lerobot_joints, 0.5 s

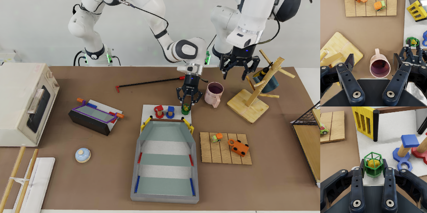R joints 73 35 -15 -98 -61 129 119, 468 137 42, 77 -19 -61, -24 -97 -1, 36. L joints -44 -24 22 -128 13 117 -19, 480 306 271, 18 -1 -98, -8 -100 0, 73. Camera 1060 -9 886, -58 1 -82, 1 100 1
{"right_j1.pos": 72.9, "right_j2.pos": 35.0, "right_j3.pos": -15.4, "right_j4.pos": -98.5, "right_j5.pos": -61.3, "right_j6.pos": 128.6, "right_j7.pos": 119.4, "right_grip.pos": 41, "left_j1.pos": -44.2, "left_j2.pos": -24.0, "left_j3.pos": 22.0, "left_j4.pos": -128.1, "left_j5.pos": 13.3, "left_j6.pos": 116.9, "left_j7.pos": -18.8, "left_grip.pos": 83}

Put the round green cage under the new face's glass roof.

{"right_j1.pos": 76.6, "right_j2.pos": 25.0, "right_j3.pos": -15.9, "right_j4.pos": -108.9, "right_j5.pos": -62.7, "right_j6.pos": 126.1, "right_j7.pos": 121.5, "right_grip.pos": 0, "left_j1.pos": -44.2, "left_j2.pos": -24.0, "left_j3.pos": 22.0, "left_j4.pos": -128.1, "left_j5.pos": 13.3, "left_j6.pos": 116.9, "left_j7.pos": -18.8, "left_grip.pos": 83}
